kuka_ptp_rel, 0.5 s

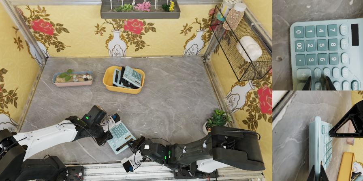R joints 77 81 12 34 16 -66, 118 -6 47, 46 71 -54, 47 33 82, 7. L joints -42 77 32 -23 16 12, 168 95 36, 10 -44 -89, -84 -51 16, 23. Camera -108 -15 829, 57 -4 -82, -4 -100 2

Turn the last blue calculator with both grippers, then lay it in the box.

R: PTP_REL {A1 -0.95, A2 -1.12, A3 0.21, A4 -1.15, A5 -0.79, A6 -0.09}
R: GRIP(0.0)
L: PTP_REL {A1 0.65, A2 -4.46, A3 6.97, A4 -12.11, A5 0.29, A6 0.52}
L: GRIP(22.4)
